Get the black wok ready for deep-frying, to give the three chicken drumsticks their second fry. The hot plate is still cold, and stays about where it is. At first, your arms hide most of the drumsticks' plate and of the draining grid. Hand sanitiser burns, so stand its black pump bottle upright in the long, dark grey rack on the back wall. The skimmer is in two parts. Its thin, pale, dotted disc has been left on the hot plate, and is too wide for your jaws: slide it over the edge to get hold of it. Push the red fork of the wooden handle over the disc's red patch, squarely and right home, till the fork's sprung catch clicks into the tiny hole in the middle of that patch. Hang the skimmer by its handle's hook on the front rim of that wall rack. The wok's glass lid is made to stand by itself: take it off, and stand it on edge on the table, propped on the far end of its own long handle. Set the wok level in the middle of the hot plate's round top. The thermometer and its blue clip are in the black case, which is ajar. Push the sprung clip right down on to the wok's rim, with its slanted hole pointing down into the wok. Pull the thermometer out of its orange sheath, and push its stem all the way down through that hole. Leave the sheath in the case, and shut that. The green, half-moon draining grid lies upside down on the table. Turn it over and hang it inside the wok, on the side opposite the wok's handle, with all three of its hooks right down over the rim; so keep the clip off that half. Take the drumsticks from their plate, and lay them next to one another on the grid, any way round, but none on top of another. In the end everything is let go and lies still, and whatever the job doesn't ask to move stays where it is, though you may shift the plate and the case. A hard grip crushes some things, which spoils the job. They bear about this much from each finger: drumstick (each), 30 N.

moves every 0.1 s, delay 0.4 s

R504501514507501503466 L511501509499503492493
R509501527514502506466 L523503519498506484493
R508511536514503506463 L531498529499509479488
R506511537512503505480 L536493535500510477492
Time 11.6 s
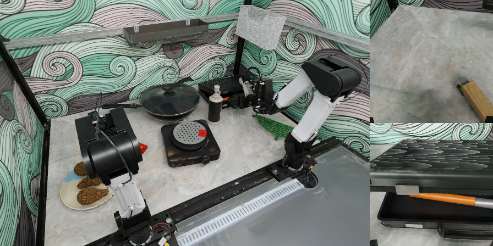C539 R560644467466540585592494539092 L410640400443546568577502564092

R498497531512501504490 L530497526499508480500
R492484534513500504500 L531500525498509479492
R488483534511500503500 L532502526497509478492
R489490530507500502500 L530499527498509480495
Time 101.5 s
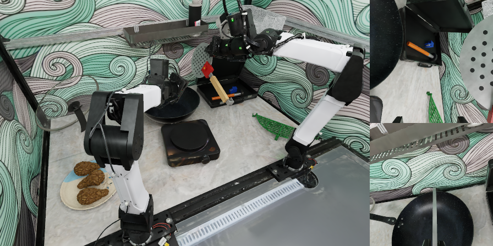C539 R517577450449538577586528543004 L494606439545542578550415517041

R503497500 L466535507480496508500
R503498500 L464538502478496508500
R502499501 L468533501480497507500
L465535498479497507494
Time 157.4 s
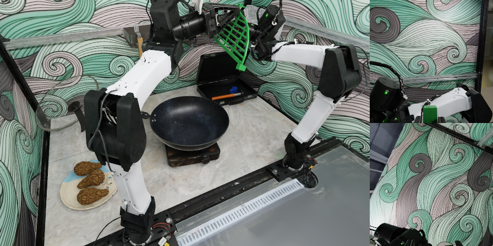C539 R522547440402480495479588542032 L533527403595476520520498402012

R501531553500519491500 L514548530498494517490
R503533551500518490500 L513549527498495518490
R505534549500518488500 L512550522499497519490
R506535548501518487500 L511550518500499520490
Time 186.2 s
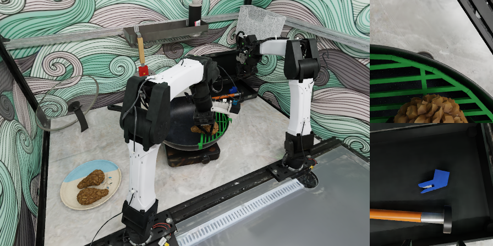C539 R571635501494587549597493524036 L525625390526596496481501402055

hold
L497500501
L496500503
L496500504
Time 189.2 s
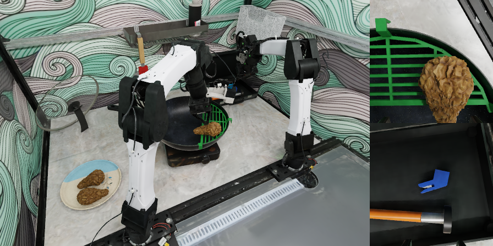C539 R571635501494587549597493524036 L518614393528596496494498400066

L456499491496471508500
L456501491496471507500
L457502491496471507500
L458503490497472507500
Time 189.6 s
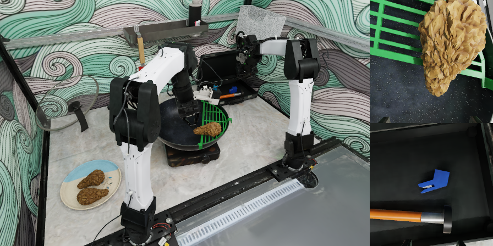C539 R571635501494587549597493524036 L506616393522598497518493402066

L459502490498472508500
L460502491499472508500
L461501492499472508500
L462502493500472507500
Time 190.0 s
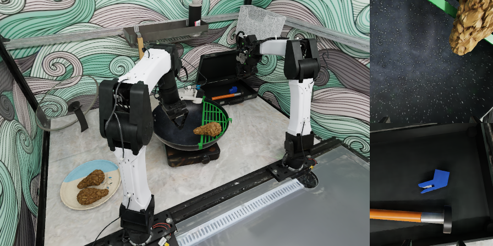C539 R571635501494587549597493524036 L492618393516599498546491412066

L462502492500472507500
L463503491500472507500
L464502492501472508500
L465503492501472508500
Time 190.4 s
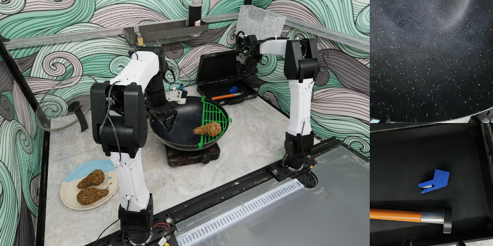C539 R571635501494587549597493524036 L478620392508600499572493431066

L465503492501472508500
L466503492502471508500
L466503492502471508500
L468503491502472508500
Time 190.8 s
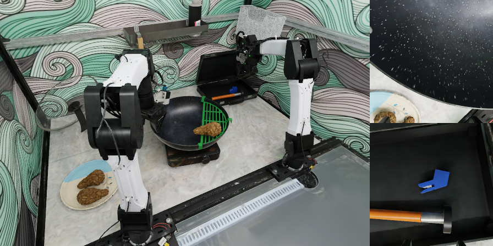C539 R571635501494587549597493524036 L468622391503600499587497450066

L469503492503472508500
L470503491503472508500
L471503491503471509500
L471503491504471509500
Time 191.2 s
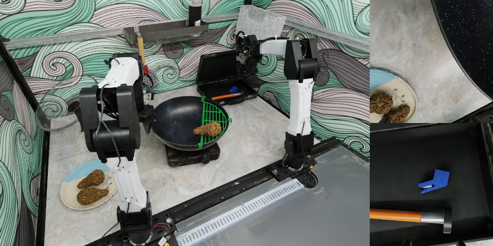C539 R571635501494587549597493524036 L455624390496600499598504480066

L472504491504471509500
L473504491504471509500
L474503491505471510500
L475504491505471510504
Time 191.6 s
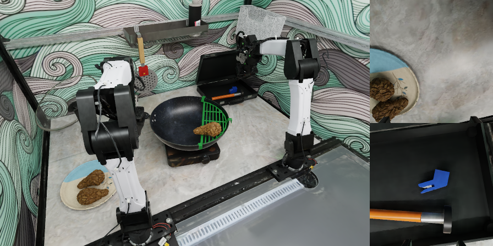C539 R571635501494587549597493524036 L446626389490600499599510507066

L476504491505471510500
L476504491505471510500
L477504491505471511500
L479505490505470511500
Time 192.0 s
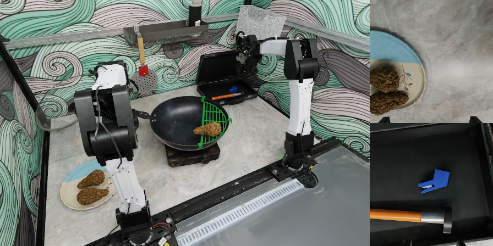C539 R571635501494587549597493524036 L438629387484599497593516534067

L480505489505470511500
L480505489506470511500
L481506488506470511500
L482506488506471512500
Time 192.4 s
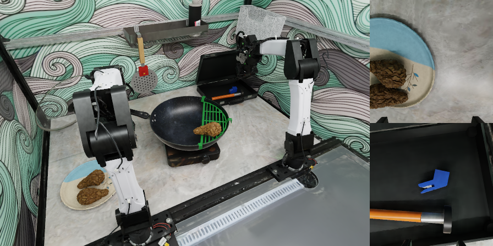C539 R571635501494587549597493524036 L432630386479598496581520556069

L484506488506471512500
L485505488506471513500
L485505488506471513500
L486506487506471513500
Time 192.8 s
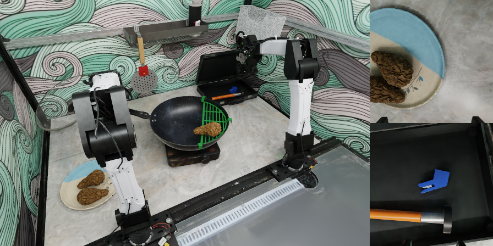C539 R571635501494587549597493524036 L427633383472596493558522579069

L487506487506471513500
L489507486506472513500
L490508486506472513500
L492509485505472513500
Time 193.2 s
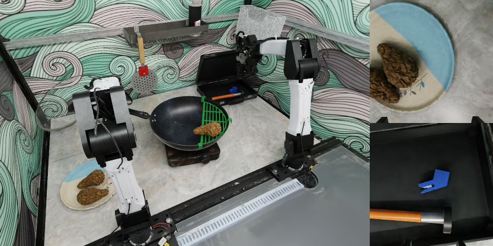C539 R571635501494587549597493524036 L423636380466594491533521592069

L493508485505472514500
L494509485505472514500
L496510484505473514500
L498510484504475514500
